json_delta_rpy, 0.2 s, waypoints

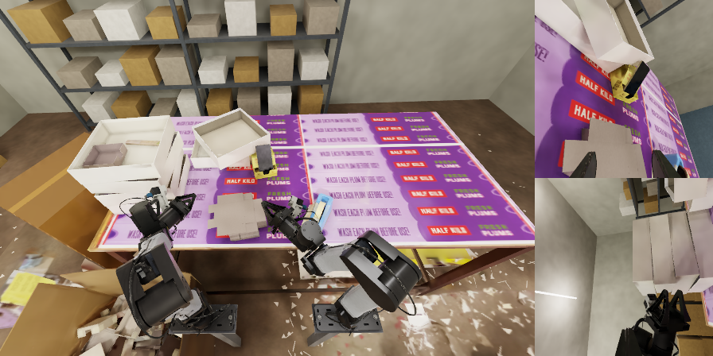R 293 27 235, 69 70 19, 1 25 -97, 0. L 356 303 183, 88 -42 -23, -5 -56 83, 43. Camera -125 6 860, 65 2 -76, 0 -100 -2

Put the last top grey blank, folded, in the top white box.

{"right": {"position": {"x": 0.1, "y": 0.0, "z": 0.2}, "rotation": {"roll": 0.0, "pitch": -0.1, "yaw": 0.0}}, "left": {"position": {"x": -10.4, "y": -4.4, "z": -39.9}, "rotation": {"roll": -6.5, "pitch": 1.7, "yaw": -1.1}}}
